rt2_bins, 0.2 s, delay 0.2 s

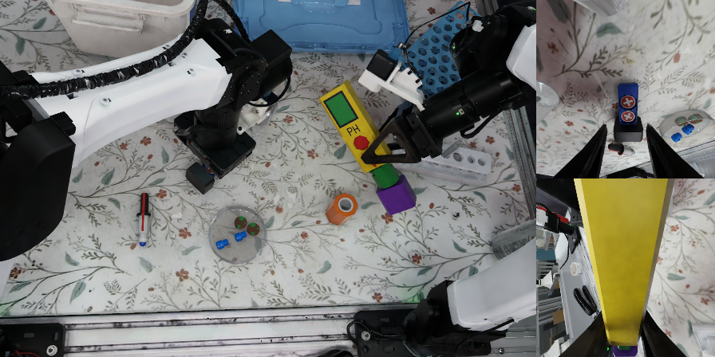R 248 -222 126, -18 68 -71, 67 -45 -60, 35. L 266 7 46, -6 6 -100, -73 -68 0, 49. Camera -1 3 694, 34 -12 -93, -4 -99 11

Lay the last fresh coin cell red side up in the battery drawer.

0 128 128 128 128 128 128 255 115 137 130 106 109 128 68
